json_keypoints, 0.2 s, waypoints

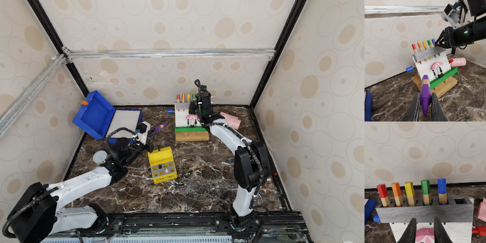R 525 -138 260, 89 14 -43, 6 -98 -20, 24. L 334 65 272, 82 -57 -5, -57 -82 -7, 15. Camera -127 -55 897, 64 -1 -77, -1 -100 0
{"right": {"points": [418.0, -154.5, 311.0, 524.1, -116.2, 264.4, 526.5, -159.3, 255.5]}, "left": {"points": [235.2, 132.6, 278.5, 324.0, 50.4, 271.0, 343.8, 78.8, 273.4]}}

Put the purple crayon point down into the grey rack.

{"right": {"points": [390.2, -143.2, 328.4, 492.4, -90.8, 287.4, 495.1, -129.5, 267.8]}, "left": {"points": [251.0, 131.9, 268.1, 342.5, 58.6, 295.7, 353.2, 75.4, 297.7]}}
